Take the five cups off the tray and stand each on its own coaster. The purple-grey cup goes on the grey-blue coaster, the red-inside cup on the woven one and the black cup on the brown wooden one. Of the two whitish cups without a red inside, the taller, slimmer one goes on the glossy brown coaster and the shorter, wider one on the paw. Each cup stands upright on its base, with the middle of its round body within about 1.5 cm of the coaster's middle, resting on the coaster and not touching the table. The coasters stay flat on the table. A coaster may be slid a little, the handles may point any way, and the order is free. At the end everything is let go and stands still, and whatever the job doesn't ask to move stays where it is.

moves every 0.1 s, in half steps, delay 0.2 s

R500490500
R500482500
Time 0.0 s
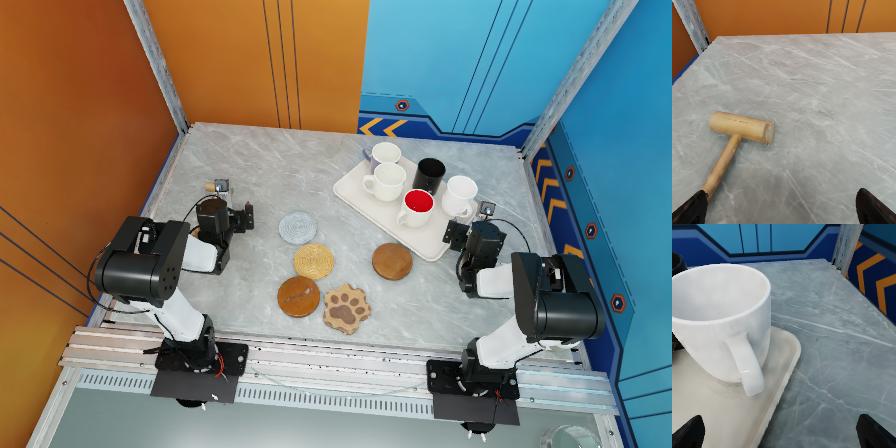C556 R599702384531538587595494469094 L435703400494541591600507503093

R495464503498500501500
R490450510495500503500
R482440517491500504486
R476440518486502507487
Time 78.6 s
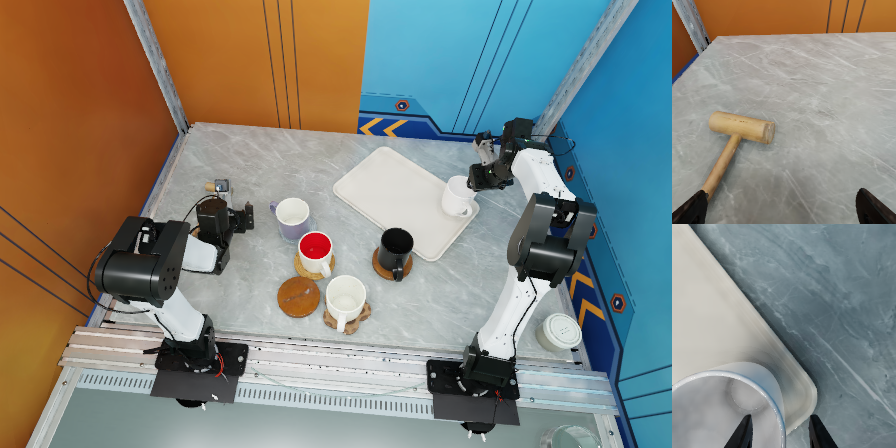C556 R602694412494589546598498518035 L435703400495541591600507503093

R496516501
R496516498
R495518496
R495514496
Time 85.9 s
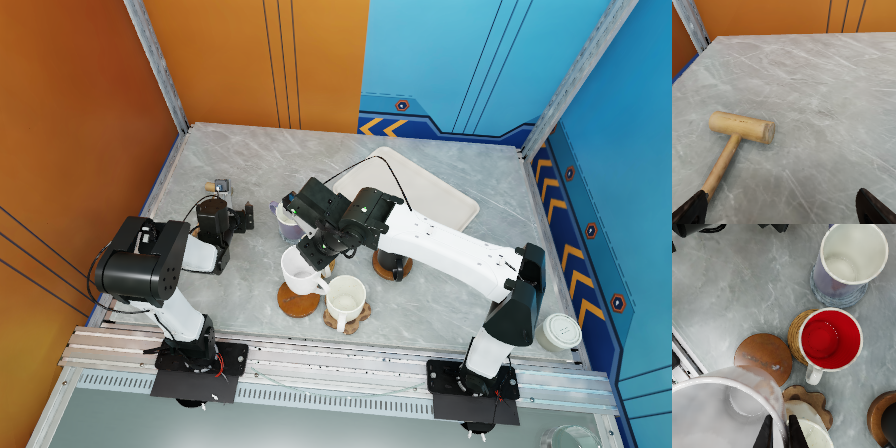C556 R491671342465589531567501574009 L435703400495541591600507503093

R479606522508508497491
R474562525509508503491
R474536525511506505491
R480522523509506503491
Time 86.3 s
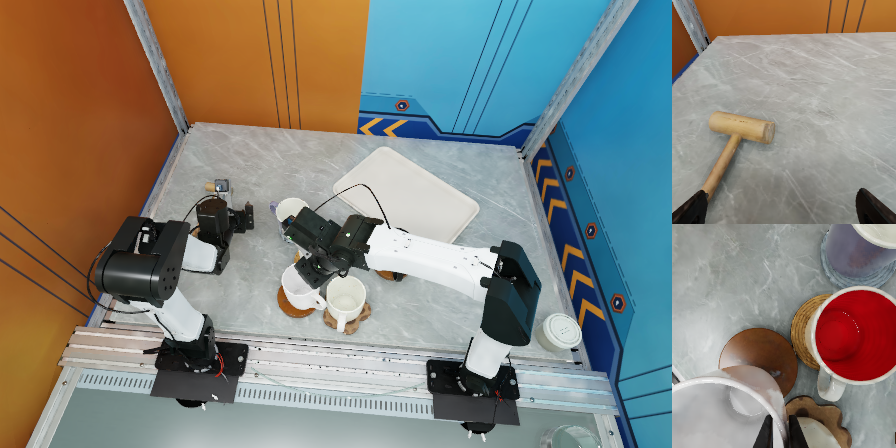C556 R491688342469590530569499573009 L435703400495541591600507503093

R487524521509506499491
R494526516507508496491
R498526516506508494491
R500524514506506494491
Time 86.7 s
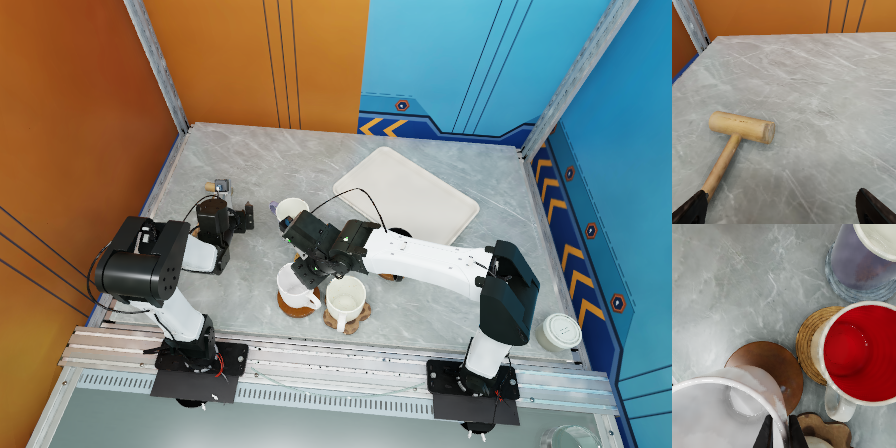C556 R488688343465588532569501573009 L435703400495541591600507503093

R500524514504506492491
R500522514504506492491
R500522514504506492491
R499518513504506495491
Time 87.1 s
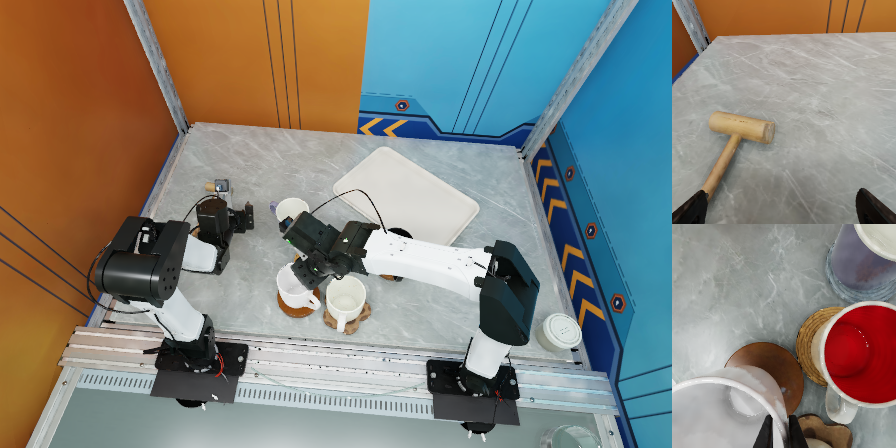C556 R488689343466588532569500572009 L435703400495541591600507503093

R497508509503504498491
R497498507
R497496502
R498496501
